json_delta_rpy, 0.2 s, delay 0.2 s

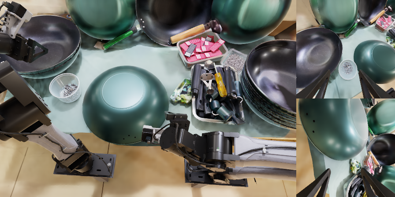R 132 -48 104, 70 40 -59, 68 -10 73, 74. L 307 387 266, 62 -31 -72, -43 -90 2, 69. Camera -123 -7 711, 50 4 -86, 6 -100 -1

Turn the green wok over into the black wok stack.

{"right": {"position": {"x": -18.3, "y": 16.7, "z": -9.1}, "rotation": {"roll": -3.2, "pitch": -5.2, "yaw": 5.9}, "grip": 0.93}, "left": {"position": {"x": 0.3, "y": -0.9, "z": 1.4}, "rotation": {"roll": -0.2, "pitch": 0.0, "yaw": 0.1}, "grip": 0.76}}
